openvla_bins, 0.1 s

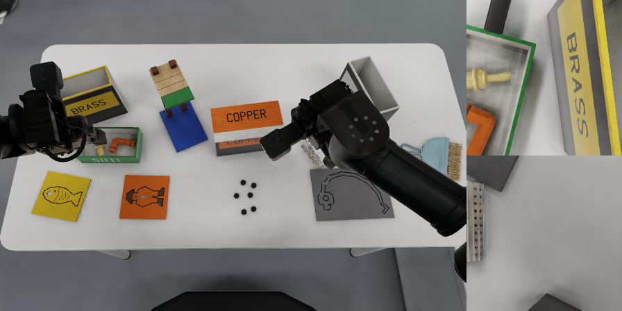R 196 -22 855, 14 28 95, -51 -80 31, 95. L -345 -27 835, -7 12 99, 97 -22 10, 34. Camera 848, 1 -37 -93

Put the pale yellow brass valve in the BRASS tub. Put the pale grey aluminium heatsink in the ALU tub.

128 128 128 128 128 128 255 128 128 128 128 128 128 91
